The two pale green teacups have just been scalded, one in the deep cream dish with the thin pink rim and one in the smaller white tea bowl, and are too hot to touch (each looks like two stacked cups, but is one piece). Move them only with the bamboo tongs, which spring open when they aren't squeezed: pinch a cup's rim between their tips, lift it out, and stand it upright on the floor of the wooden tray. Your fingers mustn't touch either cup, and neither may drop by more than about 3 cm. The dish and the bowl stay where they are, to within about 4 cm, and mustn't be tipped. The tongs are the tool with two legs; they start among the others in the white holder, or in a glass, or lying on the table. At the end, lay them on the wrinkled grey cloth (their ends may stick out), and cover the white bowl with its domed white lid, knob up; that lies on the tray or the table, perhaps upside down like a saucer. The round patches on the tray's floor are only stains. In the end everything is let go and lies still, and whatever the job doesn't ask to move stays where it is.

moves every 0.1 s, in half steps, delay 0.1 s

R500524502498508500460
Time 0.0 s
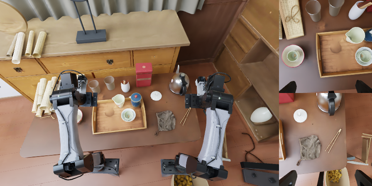C557 R569664345501588548600501495092 L432667349497589546600501504092

R502548502496514501460
R504572502496524501460
R507570507500530500460
R509564511504532499469
R512562516506536497488
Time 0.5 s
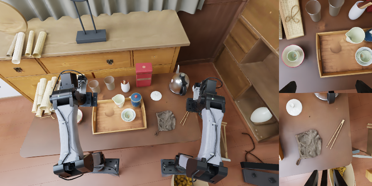C557 R568679344502592539599504486020 L432667349497589546600501504092

R514566518506536497500
R514568516506538497500
R514540516511530495500
R514538518511530495500
R514544518509530495500
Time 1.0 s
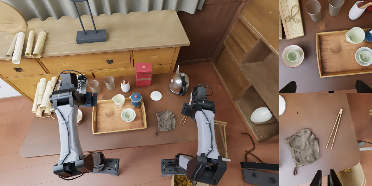C557 R569695345508594534595503469014 L432667349497589546600501504092

R512564514504534497500
R511548511505528495500
R512552516504528497500
R514560520502530496500
R512582516498534498500
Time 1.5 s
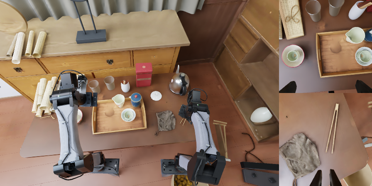C557 R569707346513594532589503455014 L432667349497589546600501504092

R510562513499526496500
R510554513503522494500
R512546516505518495500
R511552511503516494500
R509550507500514496500
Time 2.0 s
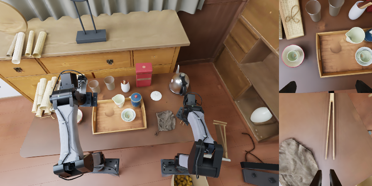C557 R570720347516595527583503444014 L432667349497589546600501504092

R509538509503512494500
R509522509505510495500
R509520507503508494500
R507520505501506494500
R506522501499504494500
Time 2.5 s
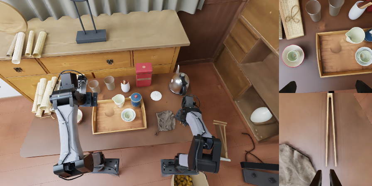C557 R570727349517595528580503440014 L432667349497589546600501504092

R506524499499504494500
R506522499501504494500
R508522499501504494500
R508518499
R508512501
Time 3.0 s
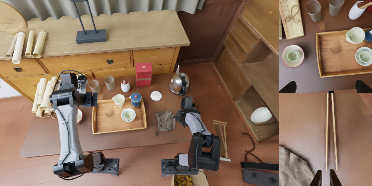C557 R570731348517595528580503440014 L432667349497589546600501504092

R508506501
R506506499499502496500
R506506497497502496500
R507506495497502496500
R507504495497502496500
R506504497497502496500
R507504495497502496500
R507504495497502496500
R506504497497502496500
R506504497497502496500
R506504497497502496500
R506502497499502496500
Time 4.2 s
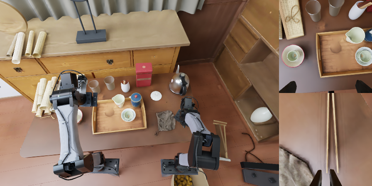C557 R570731349517594528580503440014 L432667349497589546600501504092

R506502497499502496500
R506502497
R506502497
R506502497
R506502497
R506502497
R504502497
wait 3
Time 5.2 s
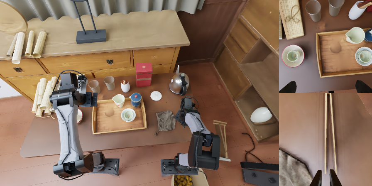C557 R571731349519594528580502440014 L432667349497589546600501504092

hold
R498508498
R496514498
R496512500
R496512501
R496512503500500498500
R494512503
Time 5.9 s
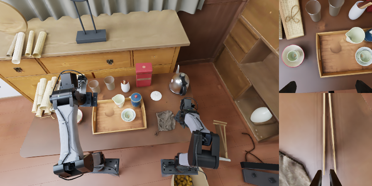C557 R571734348519594527580501439014 L432667349497589546600501504092

R494514501
R496514503
R498512504
R498512504
R498514504
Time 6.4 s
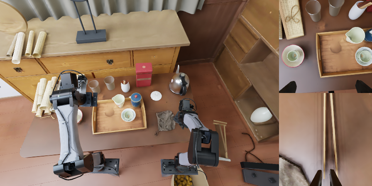C557 R570737348520595526580500440014 L432667349497589546600501504092

R496512503
R496514503
R498514504
R498510504
R498512504
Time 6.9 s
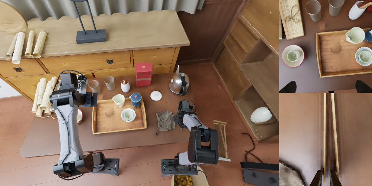C557 R570739348520594526580500440014 L432667349497589546600501504092

R500500500
R500500500
hold
hold
R500500498498500500487
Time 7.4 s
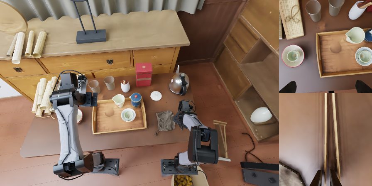C557 R570739348520594527580501440014 L432667349497589546600501504092

R500500498500500500487
hold
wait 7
R498476498
R498454498
R492414497502496498499
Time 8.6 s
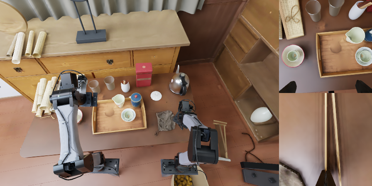C557 R570739348520594527580500440002 L432667349497589546600501504092

R488376503506492497499
R465378506519476492499
R444404495526462487499
R428442479526452483499
R427468473527448479499
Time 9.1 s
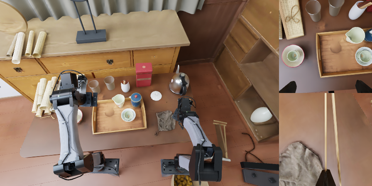C557 R564721349519589542586505450002 L432667349497589546600501504092

R430476481529448477499
R432464500539448479499
R430454516547448480499
R427448521551448480499
R422446527553448480499
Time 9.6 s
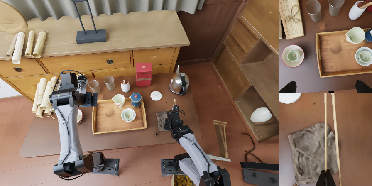C557 R548721341510579560599499485002 L432667349497589546600501504092

R420444528553448482499
R417440534555448483499
R413436538554448485499
R406432541556448485499
R402430544558446487499
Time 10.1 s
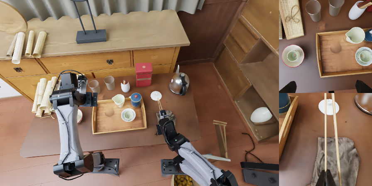C557 R533719340493563577597486520002 L432667349497589546600501504092

R397430548558446487499 L514510502494494485500
R395430550558444489499 L526518505490490471500
R385424550558440491499 L543530507482484451500
R377416551559436495499 L558534507478480437500
R369408550561432497499 L564530504472476430476
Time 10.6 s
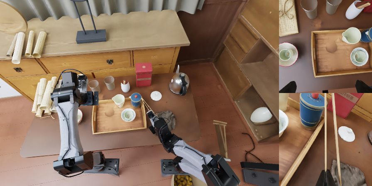C557 R519718346474548584583467544002 L434670351505591541599490508092

R363406548563430498499 L568524500471474426476
R361398547565430498499 L571518499469472426487
R357384551566428502499 L571510499467470425500
R369378548564436506499 L569504498465470425500
R384386538558442505499 L569500498463470423500
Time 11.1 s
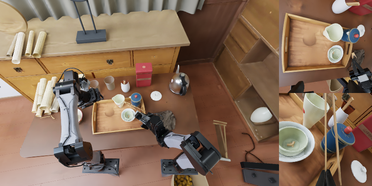C557 R500718353447536577558449563002 L443675353534589531586457528069

R421406522545458508499 L567494498461470423500
R448424514535472508499 L565488498459470422500
R467436510525482511499 L574496501460474429500
R474442511521486511499 L582506502462476435500
R476446511519488510499 L584518504472482452500
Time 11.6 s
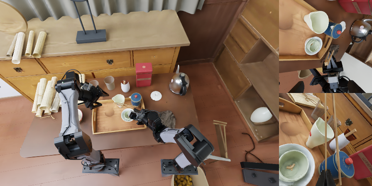C557 R491712355434526571546439565002 L452677355561576523558438552069

R478446513517490510499 L581520512486490468500
R478448513517492510499 L559502513498494480500
R478448513517492512499 L535482510506496485500
R478448513517492512499 L520468504509496489500
R478448513515492512499 L516470498507500489500
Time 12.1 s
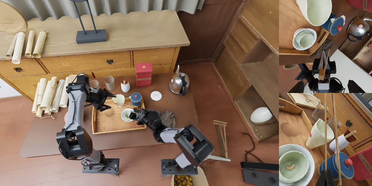C557 R491711355434525570545438564002 L461684357569570518546438563069

R478450511515492510499 L517474494505500491500
R480450512515492510499 L517476492503502490500
R480450512515492510499 L517476492503502490500
R480450512515492512499 L517476492505502491500
R478450511515492512499 L517476492505502491500
R480450512515492512499 L517476492503502490500
R480450512515492512499 L517476492503502490500
R480450512515492512499 L517476492503502490500
R478450511515492512499 L517476492503502490500
R480450512515492512499 L517476492503502490500
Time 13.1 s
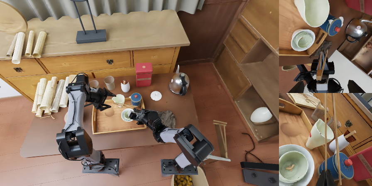C557 R491711355433524570545438564002 L461683357569570519546437563069

R482454512513494510499 L517476490503502490500
R485460510511494507499 L515478492505502493500
R485462510511494507499 L513482492503502494500
R485464510511494507499 L509488493
R487466508511494507499 L509492495
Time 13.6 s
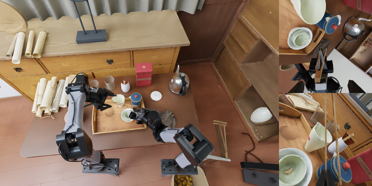C557 R490710356432522570545438564002 L462681357571568521544435562069

R487464510511496507499 L509492495
R487466510511496507499 L509492495
R487466508509496505499 L507492495
R487466508509496507499 L507492495
R487466508509496505499 L507492495
R487466508509496505499 L507492495
R494484503506498503499 L518506498506494503500
R498500498500500498499 L528520503511486511500
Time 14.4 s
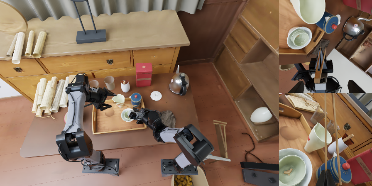C557 R490709356432522570545438564002 L463681357571567521543435562069

L534536506516478518500
L526542521519470527500
L516546536521462529500
L508542547523462529500
L500532550521464525500
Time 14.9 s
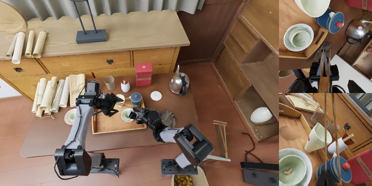C557 R490709356432522570545438564002 L472688352563572529545436562069

L494522550520466521500
L492518547518470518500
R502496502 L493514539516474516500
R502494502 L494512535516478514500
R500494502 L490506531515482512500
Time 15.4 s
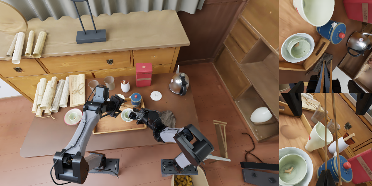C557 R490710355432523570545437564002 L476694355552576539543437564069

R498494500 L490504529513484510500
R498492500 L495504528513488510500
R500492502 L499508526511490507500
R500492502 L497506524511492507500
R500492502 L491502523511490507500
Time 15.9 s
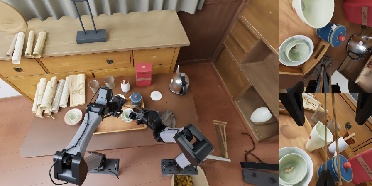C557 R490710355432523570544437564002 L477696356550576542542436564069

R500492502 L489500523509490507500
R500492502 L487500521509492507500
R500492502 L487500521509492507500
R498492500 L487498521509492507500
R498492500 L487500521509492507500
R498492500 L490500519509494507500
R500492502 L490498519509494507500
R500492502 L490498519509494507500
R500492502 L490500519509494507500
R500492502 L490500519509494507500
R500492502 L490500519509494507500
R500492502 L490500519509494507500
R498492500 L490500519509494507500
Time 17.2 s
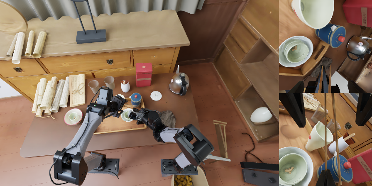C557 R490710355432523570544437564002 L477696356549576544542436564069

R498492500 L490500517507494505500
R500492502 L492500513506496503500
R500492502 L495500507
R500492502 L498500504
R498492500 L498500504
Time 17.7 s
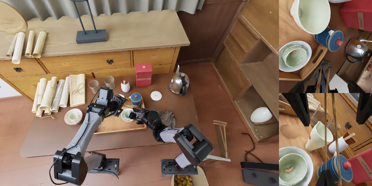C557 R490710355432523570544437564002 L476696358546575547542435563069

R500492502 L498500504
R498492502
R498492500
R498494500
R500492502
R500496500 L496506503498498498500
R498500498500500498499 L495510505497500496500
L496510503497500496500
L498508504
L498508502
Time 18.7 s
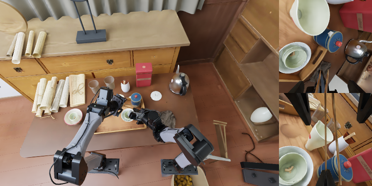C557 R491711356433524570544437564002 L476696359546575548542434563069

R498496498 L498508502
R496496498 L498508502
R496496498 L498508502
R496496498 L498508502
R498496500 L500508500
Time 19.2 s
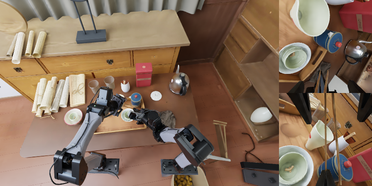C557 R491711355433524570544437564002 L476696359546575548541434563069

R498496500 L504508499
R498496500 L504506499
R498496500 L504502499
R498496500
R498496500
R498496500
R498496500
R498496500
R498496500
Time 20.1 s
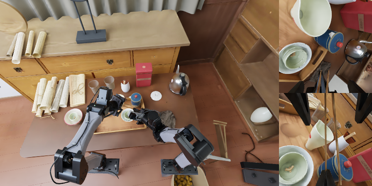C557 R491711355433524570544437564002 L476697359547575547541435564069

R498496500
R498496500
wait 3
L500500500500500500460
L498500500500500500460
L498500500500500500463
L500500500500500500484
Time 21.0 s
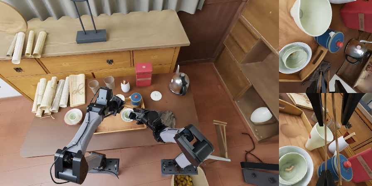C557 R491711355433524570544437564002 L476697359547575547541435564025

L500500500500500500492
R496502498
R496502498
R496502498
R496502498500498502514
R496502498500498502507
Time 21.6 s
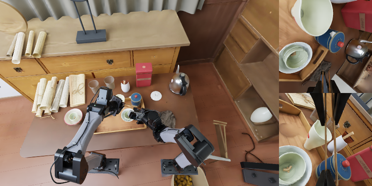C557 R491710356434524571545437563003 L476697359547575546541435564014

R496502498
hold
hold
hold
hold
R512510501
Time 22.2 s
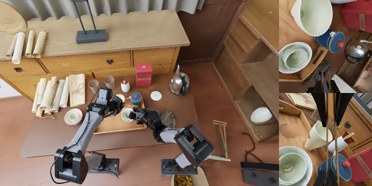C557 R491710356433524571545437563007 L476697359547575546541435564014

R524520503
R546534504496502500500
R566546506494504497500
R580526506488514501500
R584502504483520504500
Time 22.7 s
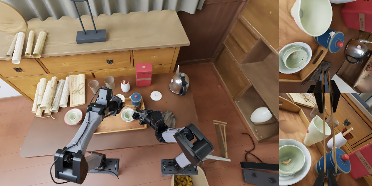C557 R497713356434524571546438563007 L476697359547575546541435564014

R570488501485520506500
R575482497479526507500 L480498500499500508500
R583502494467528504500 L460498499500502514500
R577518493464528502500 L454498498500502516500
R581522496462530501500 L436494496499506524500
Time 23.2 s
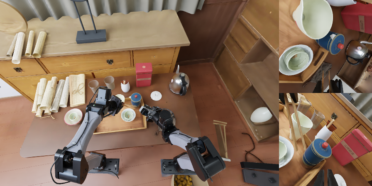C557 R509704358442521579558443558007 L473697359545576547542435564014

R577526497460530501500 L424492493496508530500
R582514502461532503500 L412492491496508534500
R582496504465534506500 L405496484495510538500
R582492504467534506500 L404502480493510539500
R583496500465534506500 L400502480493512541500
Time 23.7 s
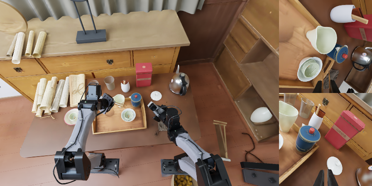C557 R522701359454531583569454556007 L459695361536580548552440561014

R563506498471526503500 L428504481492510533500
R563506496471526503500 L428502481492510533500
R567502494471528503500 L422502480492510535500
R581488498471534505500 L403498482491508539500
R561486495477526503500 L426498483492506531500
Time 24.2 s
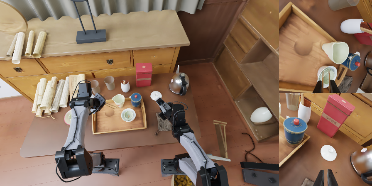C557 R532698360465541584579464550007 L444695360523585547564450559014

R562490491475526505500 L428498481492508533500
R568496488473528505500 L422498480490510533500
R580488492471534507500 L403496482491508537500
R560490489477526505500 L426496483490506531500
R558494489475526505500 L430498481490508531500
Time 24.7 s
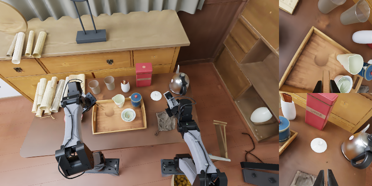C557 R543692362476547585587471540007 L429694360509588546573462557014

R564502486471528505500 L424496483490508533500
R580494490469532506500 L405494482491508537500
R560500489475526505500 L426494483492506531500
R558504485473524505500 L425492485492508531500
R560508483469526506500 L421488490494508534500
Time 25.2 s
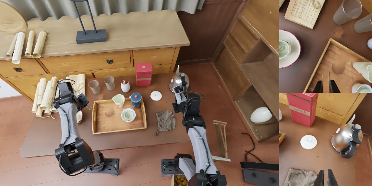C557 R553687363486553584593477530007 L416694359497589545580475555014

R576496487467532508500 L402486492495508538500
R558498485473526507500 L422488494496504532500
R561502481471526507500 L422492498498506534500
R569504478467530508500 L415496502498508536500
R575500481467532508500 L411498501498506536500
